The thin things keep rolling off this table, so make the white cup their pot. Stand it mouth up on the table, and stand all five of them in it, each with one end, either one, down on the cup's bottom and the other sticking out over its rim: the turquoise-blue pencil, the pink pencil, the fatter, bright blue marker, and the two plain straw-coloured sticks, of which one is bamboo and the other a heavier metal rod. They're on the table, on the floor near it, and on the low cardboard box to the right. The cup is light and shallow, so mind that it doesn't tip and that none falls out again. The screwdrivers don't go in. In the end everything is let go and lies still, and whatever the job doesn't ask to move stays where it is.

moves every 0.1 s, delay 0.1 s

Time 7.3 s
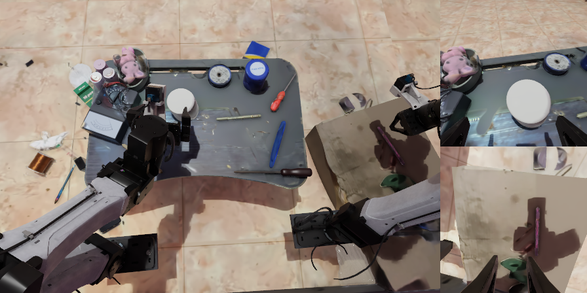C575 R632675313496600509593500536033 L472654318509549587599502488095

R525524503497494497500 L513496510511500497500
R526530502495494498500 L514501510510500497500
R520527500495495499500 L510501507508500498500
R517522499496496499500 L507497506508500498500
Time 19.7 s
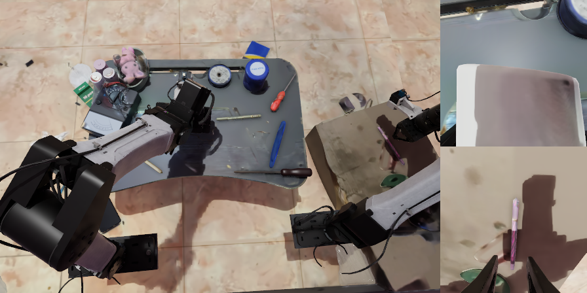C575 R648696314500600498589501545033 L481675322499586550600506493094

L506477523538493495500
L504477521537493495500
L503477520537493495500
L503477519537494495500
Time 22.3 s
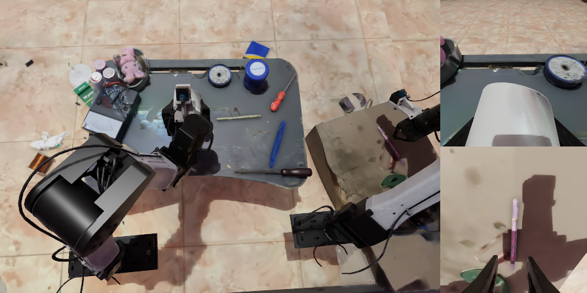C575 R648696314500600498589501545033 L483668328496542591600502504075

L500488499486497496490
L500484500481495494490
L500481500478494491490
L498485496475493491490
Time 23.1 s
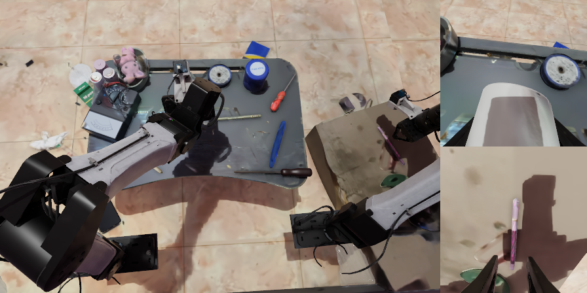C575 R648696314500600498589501545032 L485661329495572569599494513074

L495503483471492491490
L496506482471492492490
L496510479470493492490
L495510479470493493490
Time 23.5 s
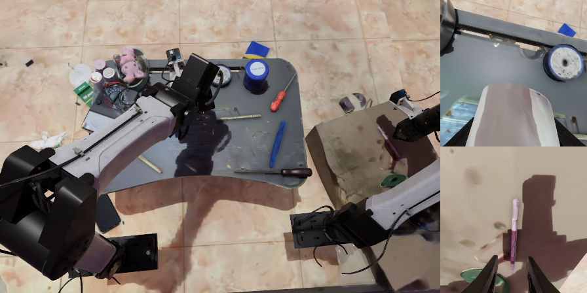C575 R648696314500600498589501545032 L485660327498587550597489522074

L495508479470492492490
L497506480470492492490
L498507479470492492490
L498507479470493492490
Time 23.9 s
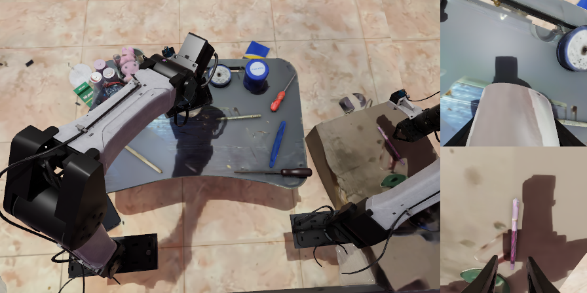C575 R648696314500600498589501545032 L484661324502596528595489531074

L497509478470493492490
L497510479470493491490
L497509480470492491490
L498508481470492491490
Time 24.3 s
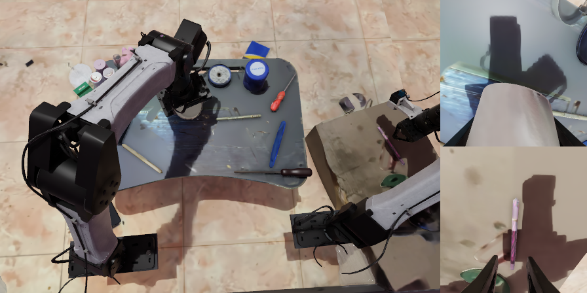C575 R648696314500600498589501545032 L484664322509600501591491540074

L499505482470492491490
L500503482469492491490
L499502481472493492490
L499501480474494493490
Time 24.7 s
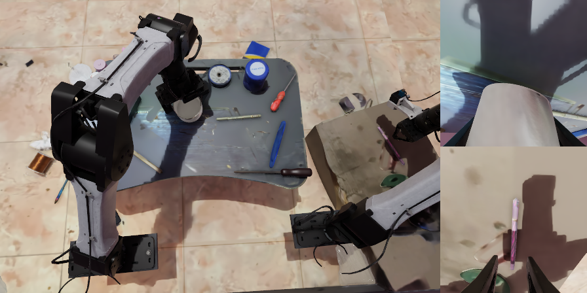C575 R648696314500600498589501545032 L484668322518596479587495549074

L498501480480497495490
L499501483486498497490
L499503484489499498490
L498505485491499499490
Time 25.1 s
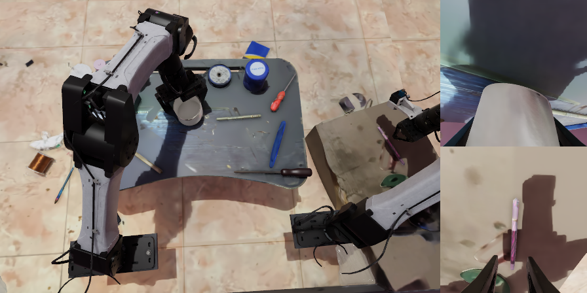C575 R648696314500600498589501545032 L484669321522592468585497552074

L498505487492499499490
L498505487492499499490
L498505487492499499490
L498505487491499499490
L498505487492499499490
L498505487492500499490
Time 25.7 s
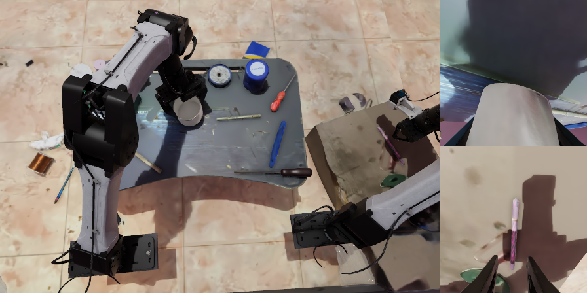C575 R648696314500600498589501545032 L484669320523591467585497553074

L498505488493500500490
L497505489494500501490
L497505492495500502490
L497505494496501502490
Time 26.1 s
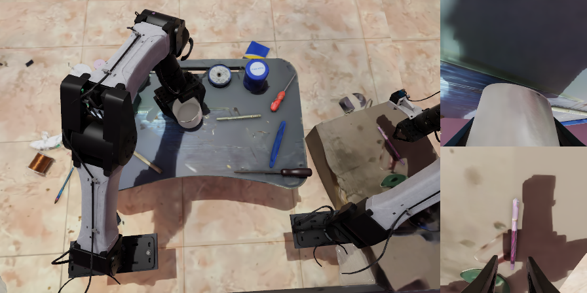C575 R648696314500600498589501545032 L484669319526590464584497554074

L498504495497501502490
L498504496498501502490
L498504497498500502490
L498504497498500502490
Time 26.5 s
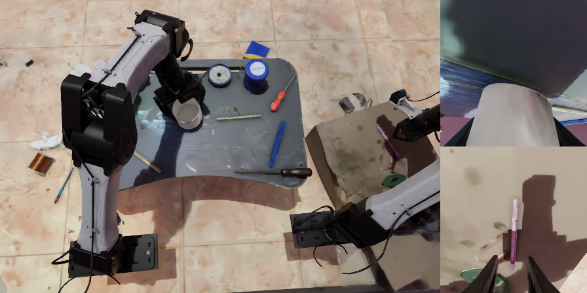C575 R648696314500600498589501545032 L484669318526589463584498554074

L498504497498500502490
L498504497
L498504497
L498504497
L498504497
L498504497
L498504497
L498504497498500502521
L498505497498500502521
L498503499499500502514
L501493506504500500500
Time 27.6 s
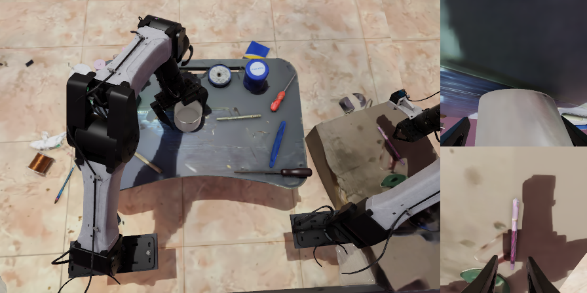C575 R648696314500600498589501545032 L483672316524587458584502554094

L502488510507500499500
L503488510507500499500
L503488509506500499500
L503488509506500499500
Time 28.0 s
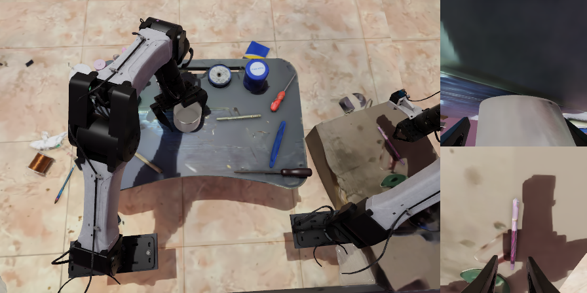C575 R648696314500600498589501545032 L482673315523587456585505553094

L503489508506500498500
L502493505504500499500
L501498503
L500503500
